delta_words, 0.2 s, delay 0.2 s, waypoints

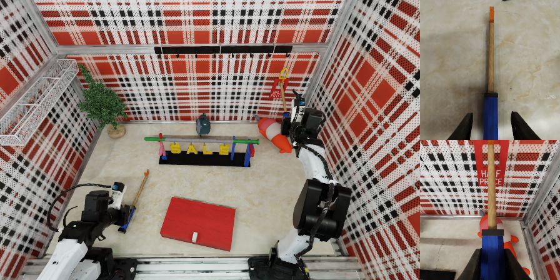R 334 615 638, -3 38 93, 100 2 3, 24. L -339 805 325, 11 78 61, 98 0 -19, 45. Camera 882, 0 76 65, 100 0 0

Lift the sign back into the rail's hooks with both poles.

R right 7 up 22 away 7 tipaway 5 cw 3 tipright 1 close 24 L right 0 tipright 1 close 1
